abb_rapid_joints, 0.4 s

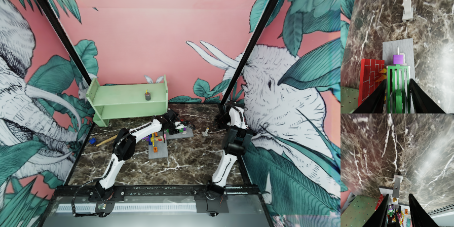R joints -20 121 109 -77 -15 60, 399 -402 112, 8 23 -97, -98 -16 -12, 37. L joints -45 133 113 -36 9 42, 400 -125 81, 27 -51 -82, -96 -10 -26, 47. Camera -106 -46 891, 63 -2 -77, -1 -100 2
T_ROB_R: MoveAbsJ [-20.0,121.1,109.0,-77.2,-14.7,60.5], vmax, fine, tool0;
T_ROB_R: g_MoveTo 36.7;
T_ROB_L: MoveAbsJ [-44.6,133.5,113.4,-35.8,9.0,41.8], vmax, fine, tool0;
T_ROB_L: g_MoveTo 46.5;

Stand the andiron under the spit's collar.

T_ROB_R: MoveAbsJ [-20.2,127.5,112.5,-82.1,-20.5,66.0], vmax, fine, tool0;
T_ROB_R: g_MoveTo 42.1;
T_ROB_L: g_MoveTo 0.0;
